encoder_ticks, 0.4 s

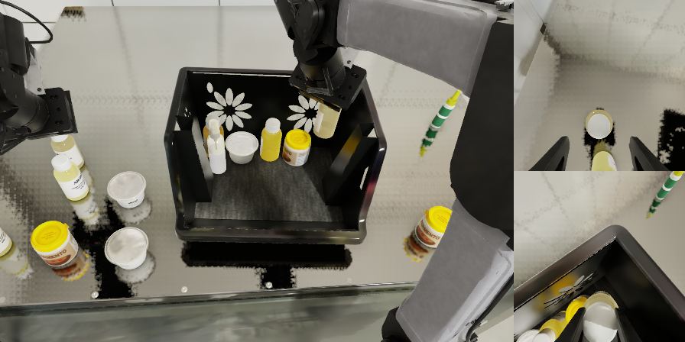R joints 15 99 83 -50 32 51, 407 -211 168, 45 -41 -79, -68 -73 0, 27. L joints 4 90 61 -20 -3 -5, 418 272 124, 62 11 -77, 17 -98 0, 58. Camera -74 3 556, 63 -12 -76, -12 -99 5
2215,3173,2989,1475,2409,2625,27,2088,3077,2739,1817,2009,1986,58

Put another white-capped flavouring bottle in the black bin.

2215,3170,2976,1492,2435,2633,0,2089,3079,2745,1813,2008,1988,59
